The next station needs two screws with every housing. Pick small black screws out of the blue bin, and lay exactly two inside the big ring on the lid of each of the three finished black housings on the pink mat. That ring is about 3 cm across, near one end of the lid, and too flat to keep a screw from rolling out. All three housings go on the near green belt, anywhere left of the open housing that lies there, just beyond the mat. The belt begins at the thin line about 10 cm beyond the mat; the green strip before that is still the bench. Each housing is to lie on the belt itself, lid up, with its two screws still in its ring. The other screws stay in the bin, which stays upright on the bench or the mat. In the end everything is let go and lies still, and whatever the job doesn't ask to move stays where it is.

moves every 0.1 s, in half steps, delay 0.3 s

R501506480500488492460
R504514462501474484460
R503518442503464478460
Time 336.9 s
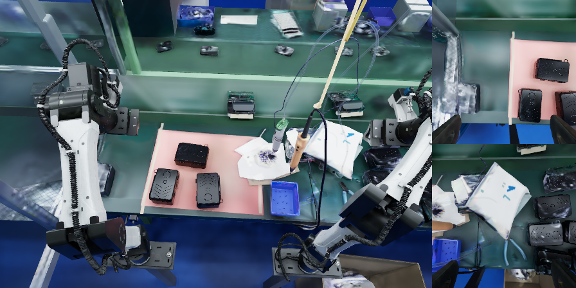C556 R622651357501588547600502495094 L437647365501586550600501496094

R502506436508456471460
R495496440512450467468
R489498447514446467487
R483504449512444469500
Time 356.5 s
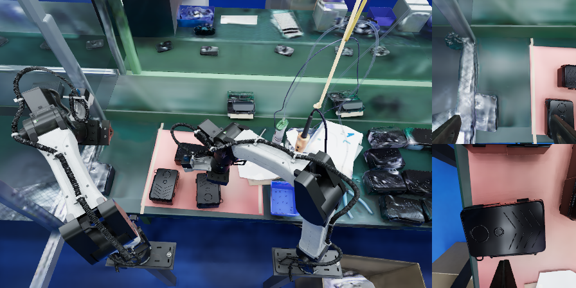C556 R503698345478598496508506599000 L416658367504580560600499494094

R600498490511498489500
R602500488511498489500
R602502488511496489500
R605504482509496487500
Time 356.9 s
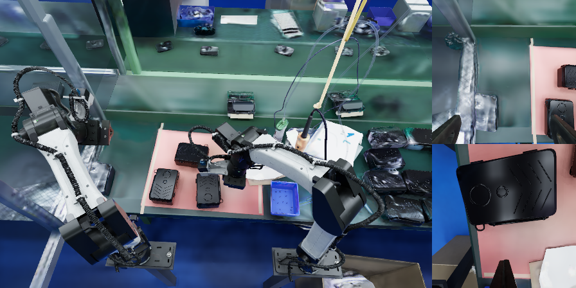C556 R516699343482598497510505599000 L416658367504580560600499494094

R605504480509496485500
R607506476507496484500
R609510472505496484500
R610514470503494482500
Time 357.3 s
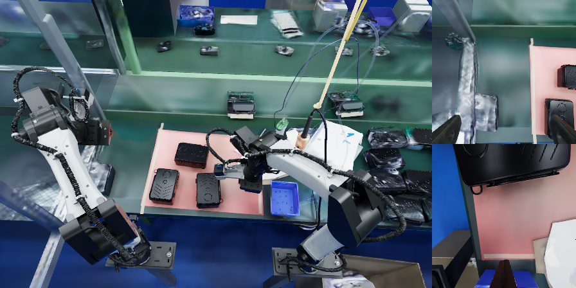C556 R529700340485599498512503599000 L416658367504580560600499494094

R608516468503494482500
R581510473503492484500
R571512474503492486500
R565512476503492486500
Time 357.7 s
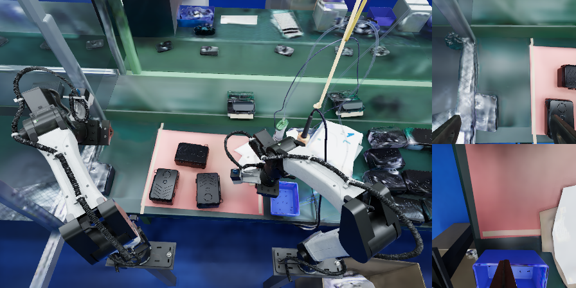C556 R543702338490599499514502599000 L416658367504580560600499494094

R569516474501494486500
R563512478503494486500
R555510479503494488500
R549508479503494488500
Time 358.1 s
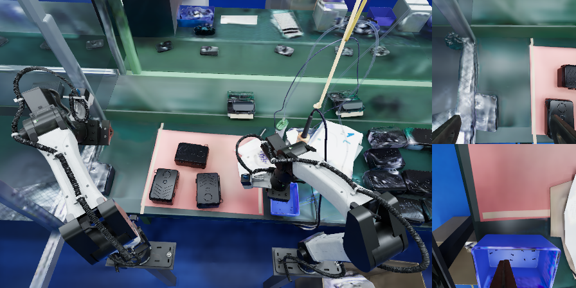C556 R551705335493600498513503599000 L416658367504580560600499494094

R543508482503496490500
R541506484503496490500
R537506486503496490500
R535506486503496490500
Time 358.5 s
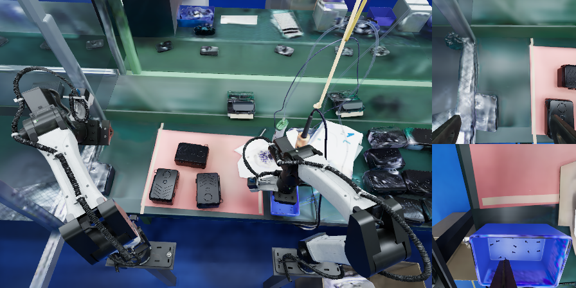C556 R556706334496600498513503599000 L416658367504580560600499494094

R535506484504496492500
R535506486504496492500
R531504488504496492500
R526502491504496492500
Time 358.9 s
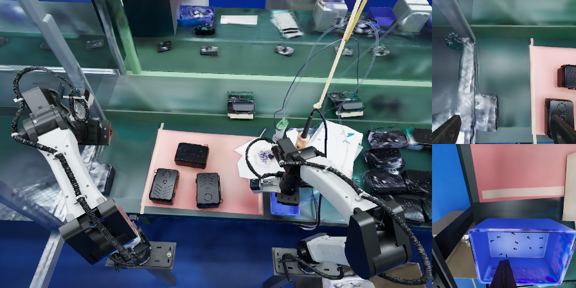C556 R558707333497600497513503599000 L416658367504580560600499494094

R523502489504496492500
R521502489504496492500
R521502489504496492500
R521502489504496492500
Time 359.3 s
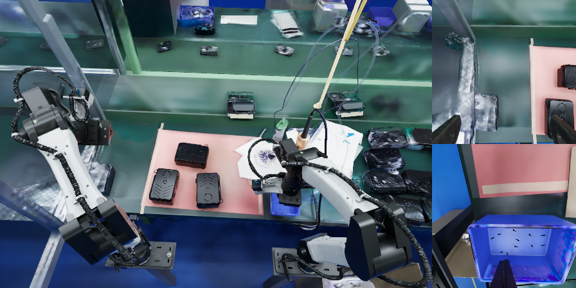C556 R560707332497600497512503599000 L416658367504580560600499494094

R520502491504498494500
R514500495
R508500498
hold
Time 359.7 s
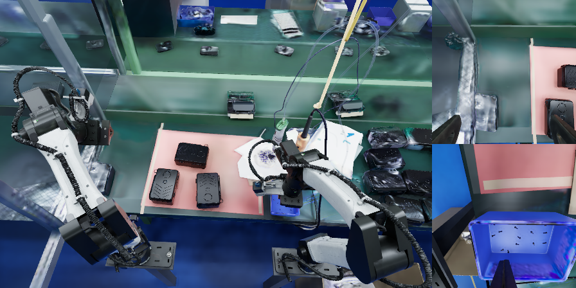C556 R561708331499600498511502599000 L416658367504580560600499494094

hold
hold
hold
R492524506498500504514
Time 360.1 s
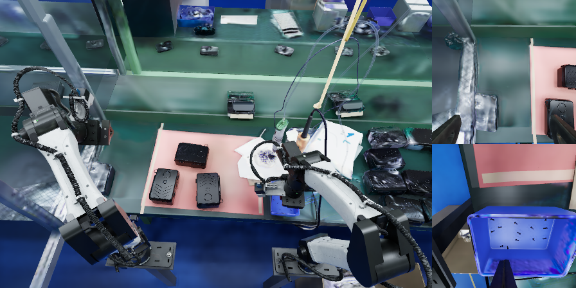C556 R563707331501600500511500599000 L416658367504580560600499494094

R487542515498502508512
R485544519500502508507
R477542527503502512500
R472536532507500514500
R472534532505500516500
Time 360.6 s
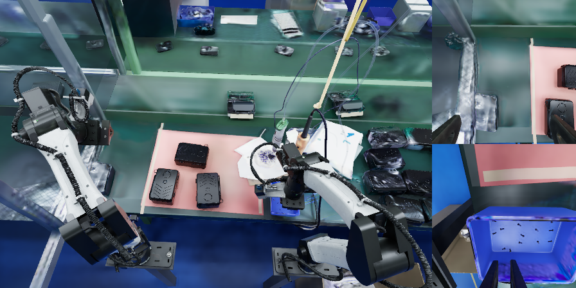C556 R563711330501600497511502599013 L416658367504580560600499494094

R473532528505500516500
R473526526505500514500
R475522521505500514500
R477514517503500512500
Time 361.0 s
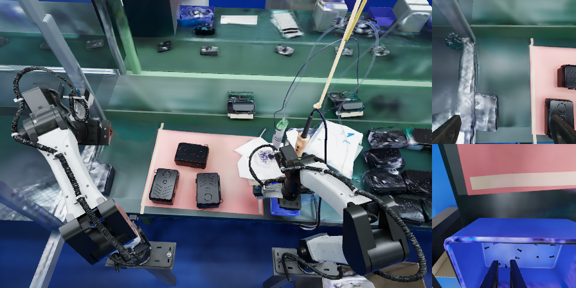C556 R562716333500600498512502599012 L416658367504580560600499494094

R479510513501500510500
R481508511501500510500
R482506509501500510500
R482506509501500510500
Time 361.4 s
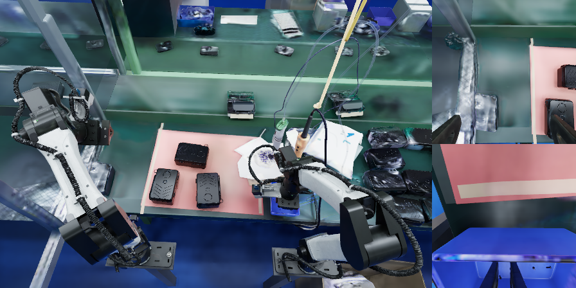C556 R561718334498600500512501599012 L416658367504580560600499494094

R482506509500500508500
R486506507500500508500
R490502505
R494504502
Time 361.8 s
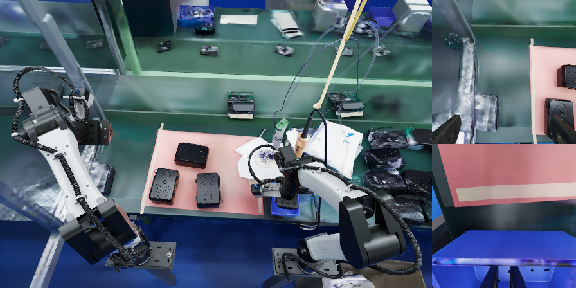C556 R561719335497600500512501599012 L416658367504580560600499494094

R498510500
R500516500
R502518498
R502512500
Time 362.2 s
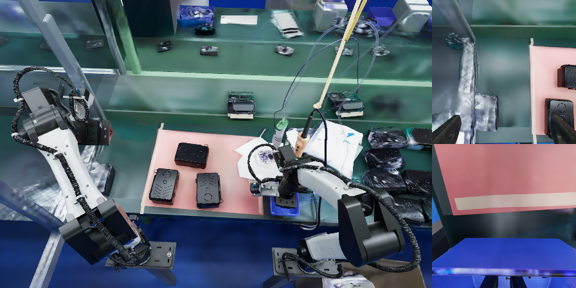C556 R559719336493600500512501599012 L416658367504580560600499494094

R502506502
R502506500
R502506498
R502506498
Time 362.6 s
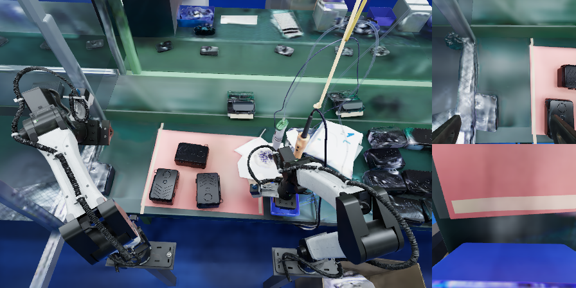C556 R559721335493600500512501599012 L416658367504580560600499494094

R502506498
R502506498
R502506498
R502506498
R502506498
R502506498
R502506498
R502506498
R502506498
R502506498498500498495
R502506498498500498495
R502506496498500498495
R502506496498500498495
R504506494
R504506494
R504506494
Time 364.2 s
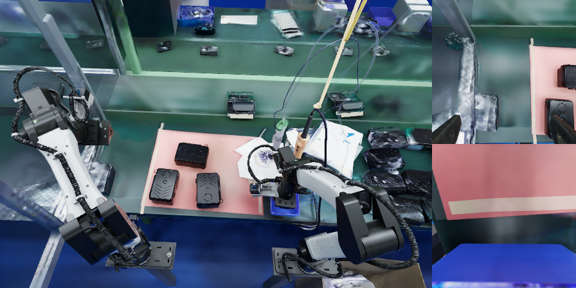C556 R559721336493600501512500599004 L416658367504580560600499494094

R504506494496500498504
R504506494
R504506494
R504506494
R504506494
R504506494
R502506494
R504506494
R504506494
R504506494
R504506494
R504506494
R504506494
R502484494
R504462494
R502436496
R502412498
R498398500
R496394494
R475406489
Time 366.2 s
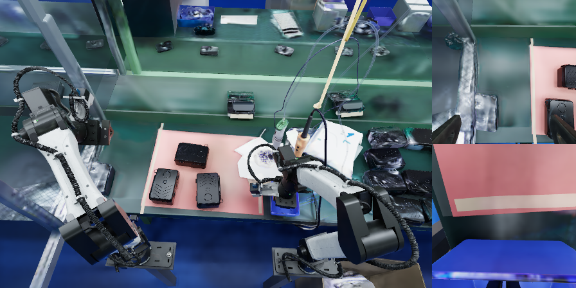C556 R559718336493600499512502599004 L416658367504580560600499494094

R455416490496500500500
R432438494496500502500
R422460496494502504500
R416476501494506506500
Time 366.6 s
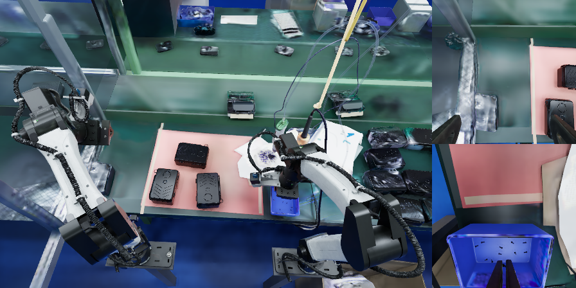C556 R556706339492600502511499599004 L416658367504580560600499494094

R442478501496508504500
R436474510500508506500
R425472518502508508500
R407474521503504510500
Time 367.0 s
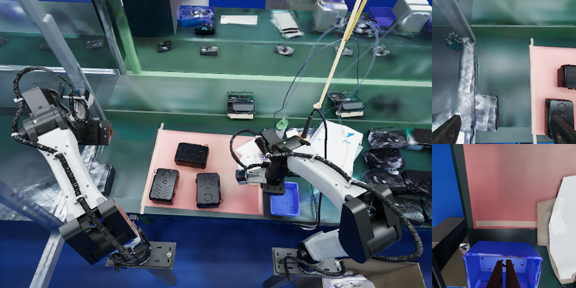C556 R545703339491600499507502600004 L416658367504580560600499494094

R425476518505506510500
R423474522507506512500
R417472525507506512500
R399472528507504514500
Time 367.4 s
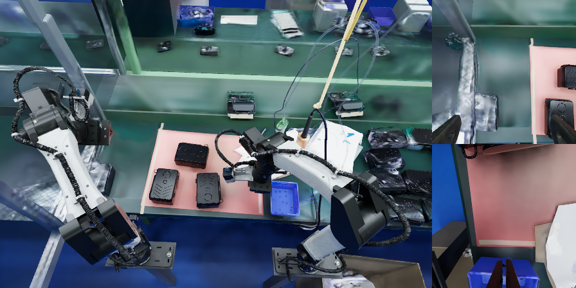C556 R535703341490599497507504600004 L416658367504580560600499494094

R419474523507504512500
R419474521507504512500
R415472523505504512500
R397472526505504514500
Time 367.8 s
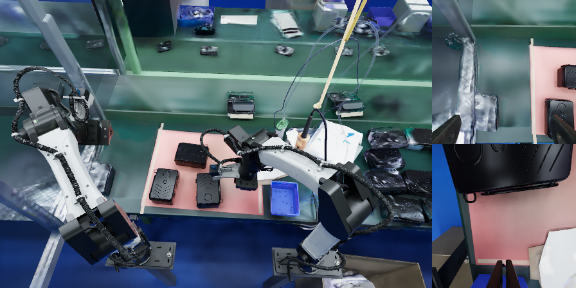C556 R524703343487599498507503600004 L416658367504580560600499494094

R419474519505504512500
R419474517505504512500
R415472519505504512500
R397472522505502514500
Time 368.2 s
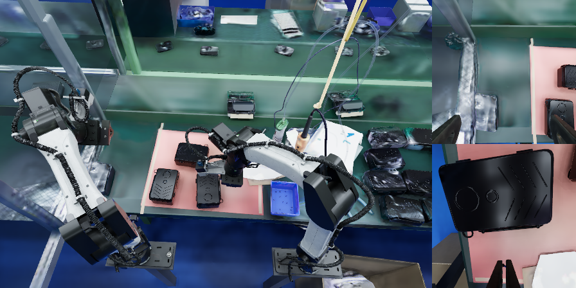C556 R512702346484599498507503600004 L416658367504580560600499494094

R421476512503502512500
R422476510503502510500
R417474515503502512500
R399474520503502512500
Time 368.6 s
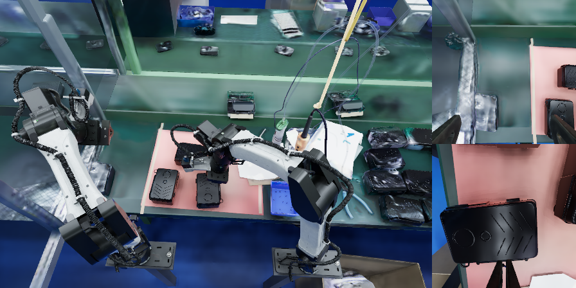C556 R500702349480598499506502600004 L416658367504580560600499494094

R420478508501502510500
R424480508500502508500
R422480508500502508500
R411478515501502510500
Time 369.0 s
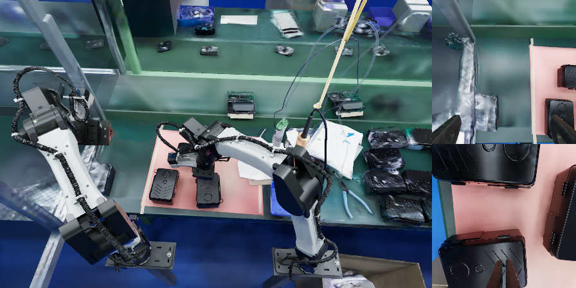C556 R488702353476597501506501600004 L416658367504580560600499494094

R428482504498502508500
R442484497496502504500
R452482497496502504500
R452480499
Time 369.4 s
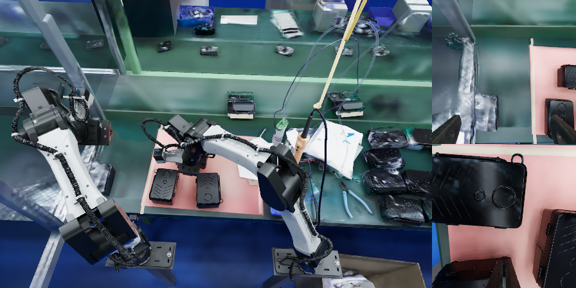C556 R476702357471596502505499600004 L416658367504580560600499494094

R460484494
R465484490
R471486488498500502500
R475484487
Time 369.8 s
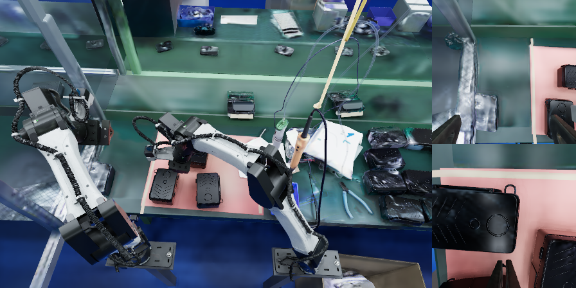C556 R469702360469595502505500600004 L416658367504580560600499494094

R477484489
R473482491
R473484491
R477486487
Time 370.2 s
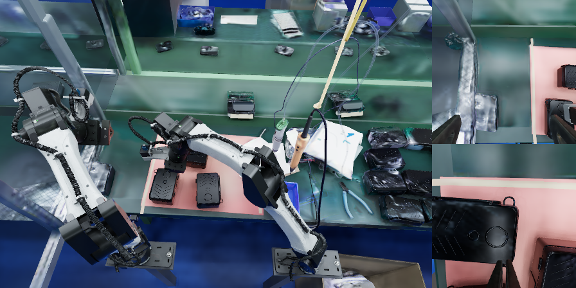C556 R466703360469595502505500600004 L416658367504580560600499494094

R485486485
R491486482
R491484484
R489482487
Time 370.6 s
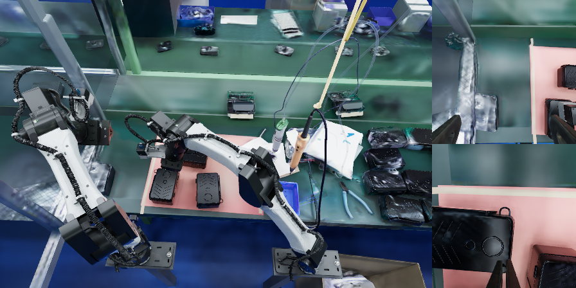C556 R463703361468595502505499600004 L416658367504580560600499494094

R489482487
R491486488
R495494490
hold
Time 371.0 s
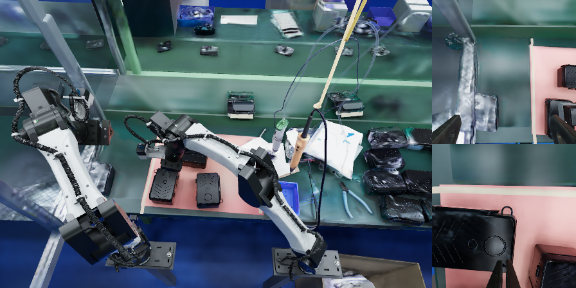C556 R463702360469595501505500600004 L416658367504580560600499494094

hold
hold
hold
hold
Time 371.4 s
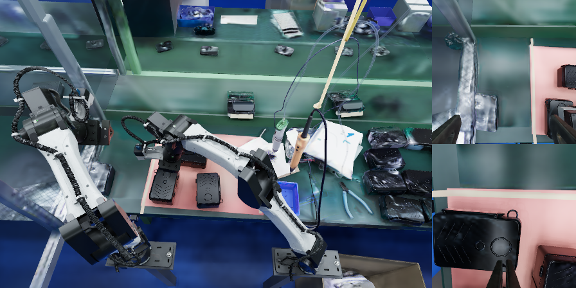C556 R462701359469595501505501600004 L416658367504580560600499494094

hold
R496510500
R492518498
R490524497
R486526495
R484528495
R486526497
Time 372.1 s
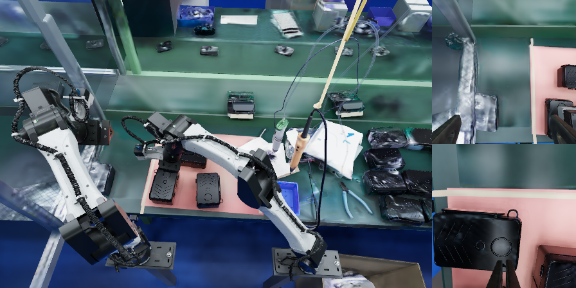C556 R462701359469595501505501600004 L416658367504580560600499494094

R490528499
R492530500
R494528500
R494520502
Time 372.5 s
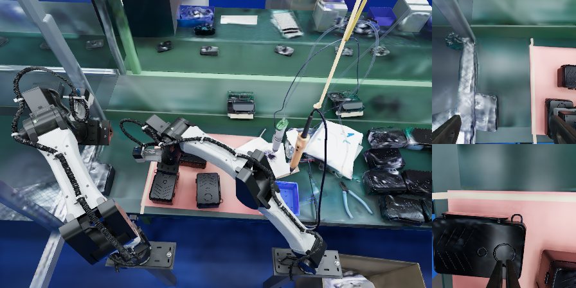C556 R460703358469595500505501600004 L416658367504580560600499494094

R492514502
R492508502
R494508502
R494510500
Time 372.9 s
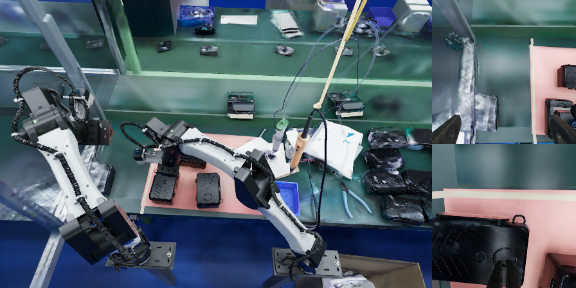C556 R460706358470595500505502600004 L416658367504580560600499494094

R496508500
R496502502
R496496504
R498494504
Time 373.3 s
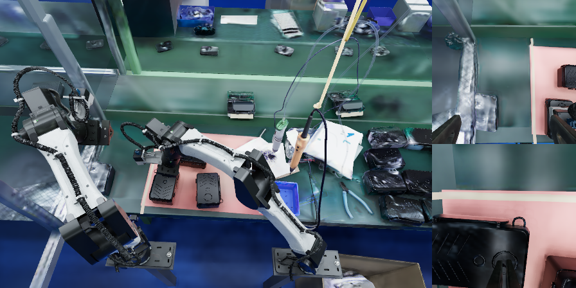C556 R460707358469595500505502600004 L416658367504580560600499494094

R500494502
R502494502
R502494502
R502496502
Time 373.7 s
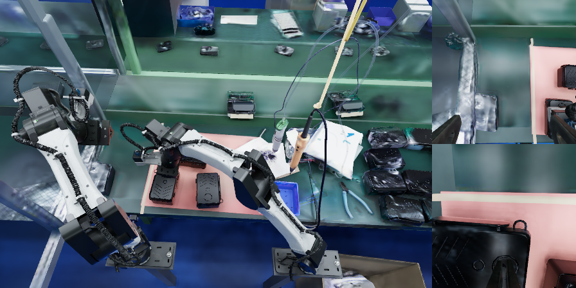C556 R459708358469595500505501600004 L416658367504580560600499494094

R502496502
R502496502
R502496502
R502494502500500502514
R502492502502500502508
R500468502504500506500
R498440504507500512500
R498418502509500516500
R498396502513500519500
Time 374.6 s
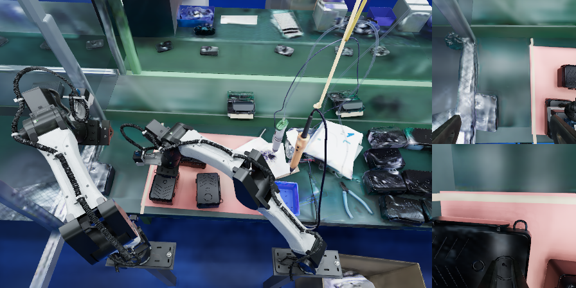C556 R459708358469595500505501600013 L416658367504580560600499494094

R522412497511500513500
R544440494506502508500
R570470490502502500500
R580484492502502496500
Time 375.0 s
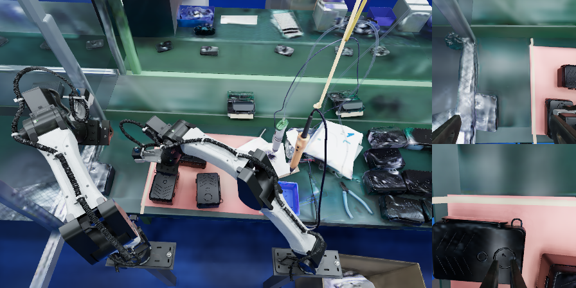C556 R459701358465594503505499600012 L416658367504580560600499494094

R574484500
R576478506508502500500
R581476508508500500500
R584478503508498498500
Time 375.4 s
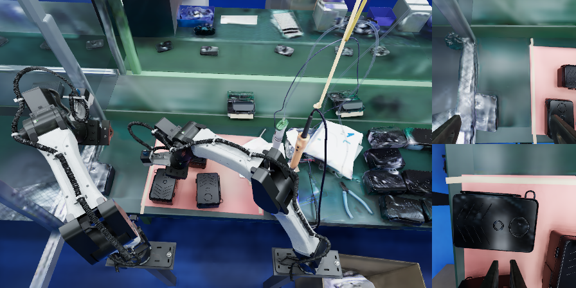C556 R470700352468595501506501600012 L416658367504580560600499494094

R588482501508498496500
R590486501508498496500
R592488499508498494500
R592488499506498494500
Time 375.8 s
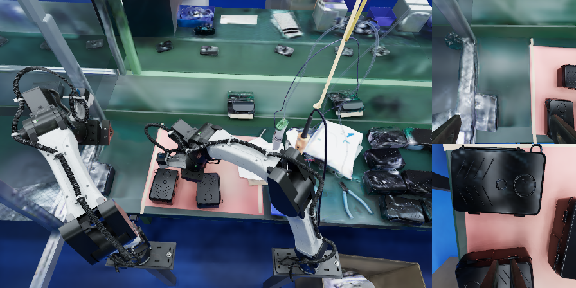C556 R481700350471596501508502600012 L416658367504580560600499494094

R592490497506498494500
R594492495506498492500
R596494493506498492500
R598494493503496490500
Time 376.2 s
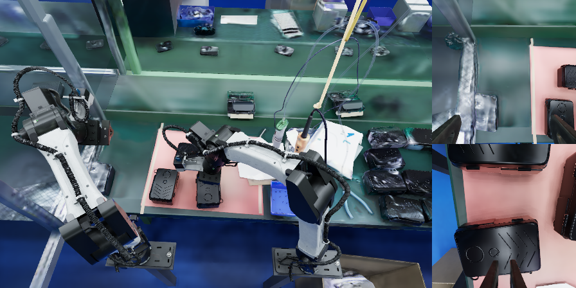C556 R497700347476597500509502600012 L416658367504580560600499494094

R600496490503496490500
R601498486501496488500
R603500482501496488500
R603500480499496486500
